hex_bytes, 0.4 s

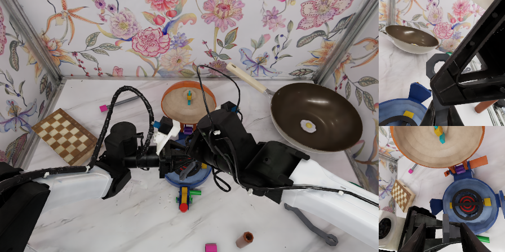R 25 487 292, -40 67 62, 81 57 -9, 45. L 15 533 283, 99 12 10, 13 -35 -93, 16. Camera 696, 1 81 58, 100 -1 0

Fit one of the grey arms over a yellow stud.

7F08138337C97E67F884A800800800800800800FFF
